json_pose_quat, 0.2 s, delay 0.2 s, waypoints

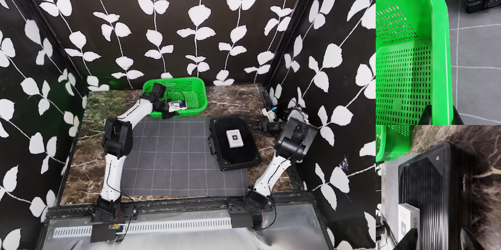R 352 -390 87, 35 71 -61, 4 -67 -74, 49. L 488 7 84, 22 -61 -76, -96 -1 -27, 18. Camera -167 -14 979, 54 -3 -84, -6 -100 0
{"right": {"position": [0.352, -0.390, 0.087], "rotation": [0.405, -0.897, 0.053, -0.170], "gripper": 0.049}, "left": {"position": [0.488, 0.007, 0.084], "rotation": [0.134, 0.635, -0.690, 0.320], "gripper": 0.018}}

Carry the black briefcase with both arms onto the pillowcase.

{"right": {"position": [0.353, -0.391, 0.088], "rotation": [0.404, -0.897, 0.052, -0.169], "gripper": 0.050}, "left": {"position": [0.487, 0.008, 0.084], "rotation": [0.136, 0.638, -0.691, 0.313], "gripper": 0.048}}
